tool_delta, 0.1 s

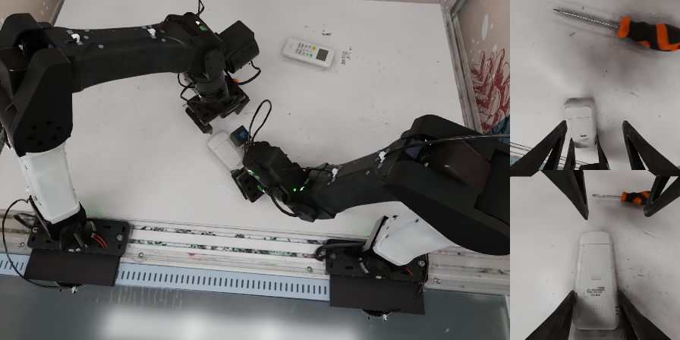R -25 683 297, -50 67 55, 76 2 65, 56. L -74 640 392, 7 100 4, 78 -8 62, 73. Camera 700, 0 92 39, 100 0 0

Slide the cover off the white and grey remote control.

R497508505495501500484 L497481518510501498501
